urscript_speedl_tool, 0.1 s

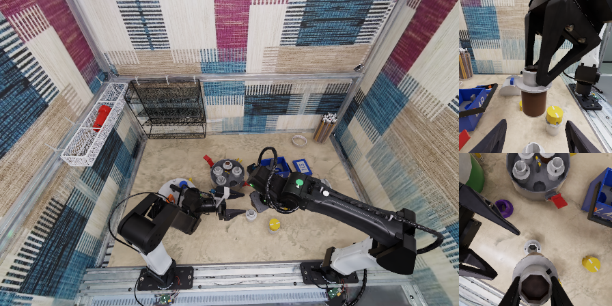R 95 668 331, -23 88 41, 87 0 50, 30. L 37 713 331, 100 -5 4, 4 -1 -100, 63. Camera 882, -1 78 63, 100 1 0

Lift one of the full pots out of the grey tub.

speedl(in_tool([0.001, -0.003, 0.003, 0.00, 0.00, 0.00]), a=5) # right
rq_move(214) # right
speedl(in_tool([0.000, 0.000, 0.000, 0.00, 0.00, 0.00]), a=5) # left
rq_move(78) # left
